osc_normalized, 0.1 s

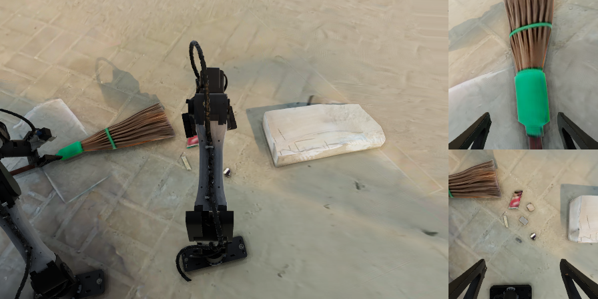R 279 -271 308, 46 -2 -89, -1 -100 1, 93. L 486 251 64, 29 -70 -65, -96 -17 -24, 80. Camera -259 -182 1061, 51 -13 -85, -24 -97 1

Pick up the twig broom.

[0.000, 0.000, 0.000, 0.000, 0.000, 0.000, -1.00, 0.003, -0.041, -0.011, -0.002, 0.017, -0.003, -0.72]
